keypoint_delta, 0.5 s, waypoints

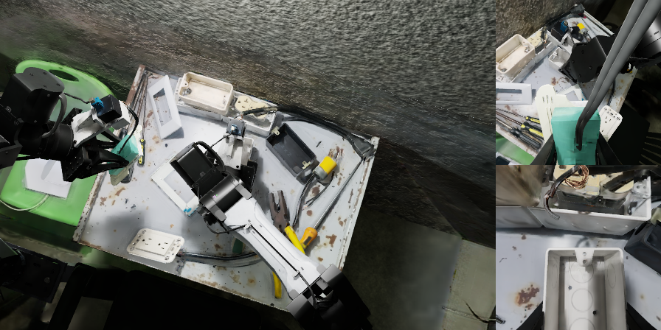R -29 1086 261, 15 82 56, 97 -1 -24, 59. L -215 875 224, 70 72 1, 28 -25 -93, 36. Camera 1121, 0 97 23, 100 0 0

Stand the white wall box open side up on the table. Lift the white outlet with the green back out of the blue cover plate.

R500500500465500510534499493 L500500500489510533508492466
